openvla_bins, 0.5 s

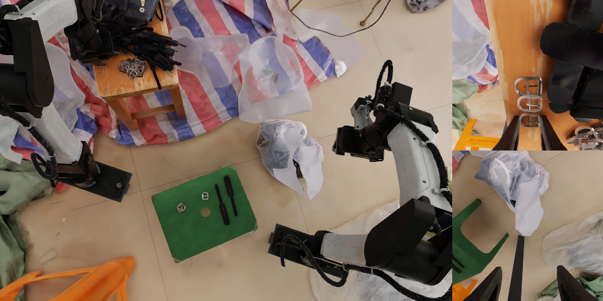R 317 -3 826, -9 21 97, 99 15 6, 58. L -349 -249 872, -9 21 97, 97 -22 14, 22. Camera 1239, 9 -20 -98

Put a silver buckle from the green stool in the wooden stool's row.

128 128 128 128 128 128 159 127 127 127 128 129 127 89
